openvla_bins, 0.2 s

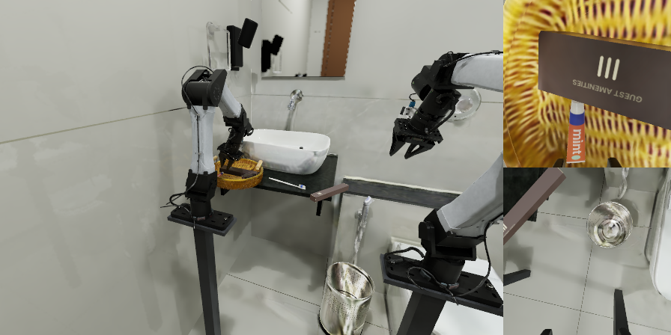R 426 -41 645, -6 68 73, 96 24 -14, 39. L -117 -5 1001, -35 76 55, 86 50 -15, 27. Camera 429, 0 -93 -38

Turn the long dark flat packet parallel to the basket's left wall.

128 128 128 128 128 128 108 132 126 130 136 106 113 93
